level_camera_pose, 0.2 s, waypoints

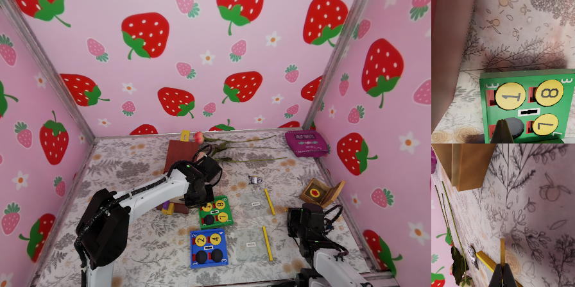R 288 774 353, 2 65 76, -6 76 -65, 3. L -55 738 377, 9 98 17, 98 -11 15, 0. Camera 810, 0 73 68, 100 0 0
R572694338502565576494576435003 L486684344509598517598489515000

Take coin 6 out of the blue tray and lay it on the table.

R573694338505565576494576435000 L486684344508598517598489516000
